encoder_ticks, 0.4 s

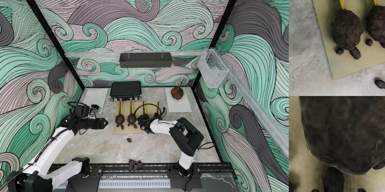R joints 46 100 52 -32 29 65, 279 -133 30, 47 -22 -86, -38 -93 3, 36. L joints -9 60 49 -47 15 -6, 253 220 168, 46 -34 -82, -20 -94 28, 78. Camera -128 -67 880, 65 0 -76, -1 -100 -1
2574,3189,2645,1689,2377,2786,36,1950,2730,2602,1510,2223,1984,78

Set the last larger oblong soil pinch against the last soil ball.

2671,3063,2634,1660,2348,2662,42,1950,2730,2602,1510,2223,1984,79
